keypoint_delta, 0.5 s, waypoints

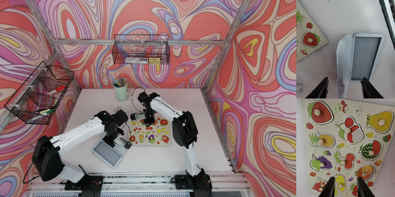R -5 798 457, -12 99 -4, -10 3 99, 35. L -188 769 317, -1 100 -1, -55 -1 -84, 56. Camera 895, 0 76 65, 100 0 0

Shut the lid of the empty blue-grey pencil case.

R500500500500500495500500504 L505522502506496512473502460
